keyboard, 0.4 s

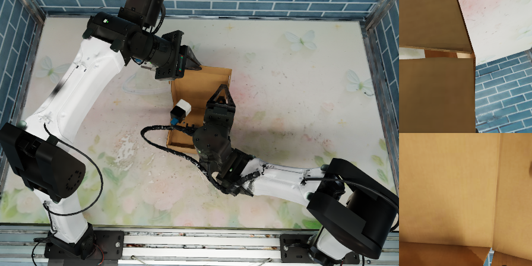R 58 656 353, 16 10 98, 4 -99 9, 47. L -5 598 395, 72 69 10, 12 -27 96, 2. Camera 839, 0 93 36, 100 0 0

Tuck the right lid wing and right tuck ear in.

R> a3 f2 s20 L> x2
